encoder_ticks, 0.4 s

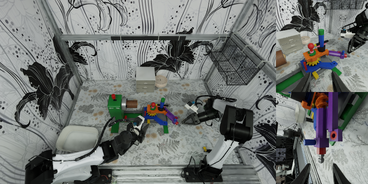R joints -16 109 68 -82 -55 -56, 267 -240 114, -6 87 -49, 36 -43 -83, 42. L joints -66 60 26 23 -24 -7, 211 21 218, 76 -63 -17, -64 -77 1, 35. Camera -125 60 884, 64 -1 -77, -1 -100 0
1865,3285,2819,1120,1422,1407,42,1302,2734,2340,2308,1771,1969,35

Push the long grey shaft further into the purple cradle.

1866,3286,2814,1118,1407,1410,42,1302,2734,2340,2308,1771,1969,35
